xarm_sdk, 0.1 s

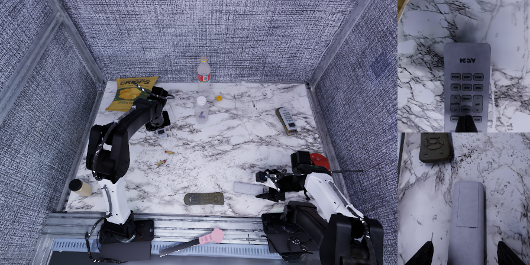R 129 -208 52, 13 70 -71, 99 -17 1, 64. L 437 195 62, 30 7 -95, 22 -98 0, 0. Camera -100 20 882, 51 0 -86, -5 -100 -3
right.set_servo_cartesian([128.6, -207.9, 52.2, 179.0, -45.0, 81.1])
right.set_gripper_position(583)
left.set_servo_cartesian([437.3, 195.2, 62.4, -180.0, -18.0, 12.6])
left.set_gripper_position(0)

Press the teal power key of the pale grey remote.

right.set_servo_cartesian([128.4, -207.6, 52.4, 179.0, -45.0, 81.1])
right.set_gripper_position(589)
left.set_servo_cartesian([438.4, 194.1, 56.7, -179.8, -17.7, 12.3])
